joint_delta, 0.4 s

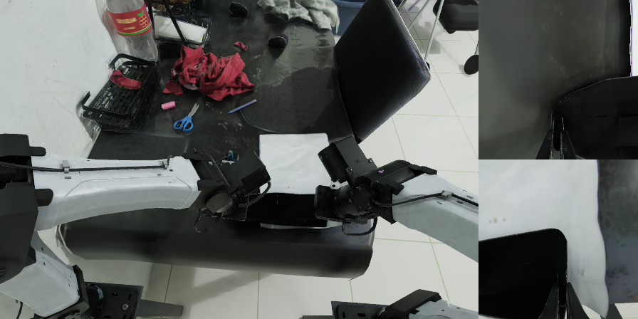R joints 27 77 41 -41 4 33, 227 -205 55, 23 5 -97, -10 -99 -7, 9. L joints -56 106 65 -39 -11 -49, 229 28 33, 25 -4 -97, -11 -99 1, 9. Camera 3 -30 615, 53 6 -84, 7 -100 -3

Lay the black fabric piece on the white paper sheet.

R513522462593565493491 L496525518533459496491
